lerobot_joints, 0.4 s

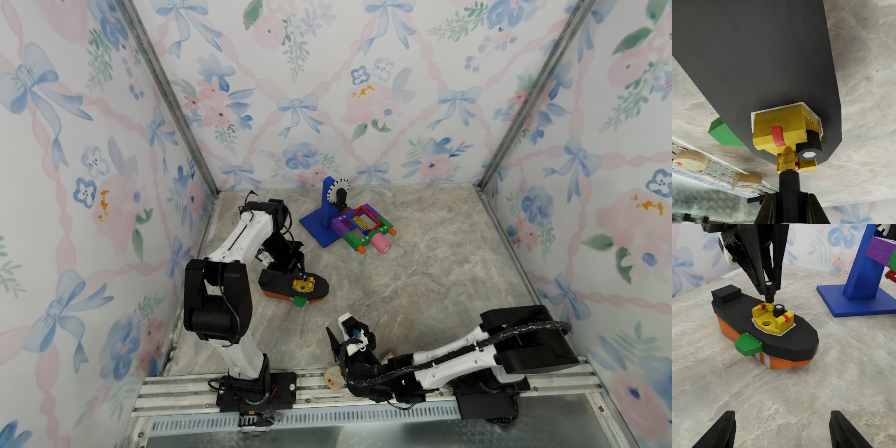R joints 95 102 43 27 63 27, 118 88 128, 85 46 -26, 48 -88 0, 55. L joints -9 98 78 -77 23 -72, 269 197 136, -17 -38 -91, 90 -44 1, 16. Camera -123 113 859, 62 -3 -78, -5 -100 1
{"right_j1.pos": 94.5, "right_j2.pos": 101.7, "right_j3.pos": 43.1, "right_j4.pos": 27.2, "right_j5.pos": 62.5, "right_j6.pos": 27.5, "right_grip.pos": 59, "left_j1.pos": -8.9, "left_j2.pos": 98.3, "left_j3.pos": 78.2, "left_j4.pos": -76.6, "left_j5.pos": 23.2, "left_j6.pos": -72.0, "left_grip.pos": 17}

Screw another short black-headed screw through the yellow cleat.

{"right_j1.pos": 94.5, "right_j2.pos": 101.7, "right_j3.pos": 43.1, "right_j4.pos": 27.2, "right_j5.pos": 62.5, "right_j6.pos": 27.5, "right_grip.pos": 60, "left_j1.pos": -9.6, "left_j2.pos": 96.2, "left_j3.pos": 76.4, "left_j4.pos": -77.8, "left_j5.pos": 23.6, "left_j6.pos": -73.3, "left_grip.pos": 0}
